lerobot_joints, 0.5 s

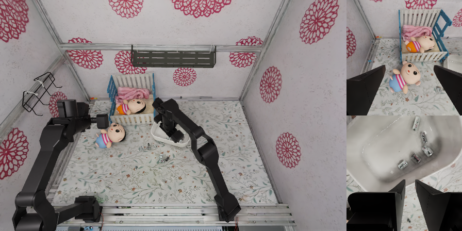R joints 36 131 126 -81 1 86, 374 -39 105, 6 3 -100, -76 -64 -6, 17. L joints 0 69 75 -45 1 0, 348 303 287, 77 -1 -63, -1 -100 1, 86. Camera -126 -65 881, 63 0 -77, -1 -100 0
{"right_j1.pos": 35.6, "right_j2.pos": 130.9, "right_j3.pos": 125.8, "right_j4.pos": -81.0, "right_j5.pos": 0.8, "right_j6.pos": 85.5, "right_grip.pos": 20, "left_j1.pos": -0.1, "left_j2.pos": 68.8, "left_j3.pos": 74.8, "left_j4.pos": -45.1, "left_j5.pos": 0.8, "left_j6.pos": -0.1, "left_grip.pos": 100}

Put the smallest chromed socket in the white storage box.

{"right_j1.pos": 62.6, "right_j2.pos": 136.8, "right_j3.pos": 124.5, "right_j4.pos": -72.4, "right_j5.pos": 5.5, "right_j6.pos": 84.0, "right_grip.pos": 22, "left_j1.pos": -0.1, "left_j2.pos": 68.8, "left_j3.pos": 74.8, "left_j4.pos": -45.1, "left_j5.pos": 0.8, "left_j6.pos": -0.1, "left_grip.pos": 100}
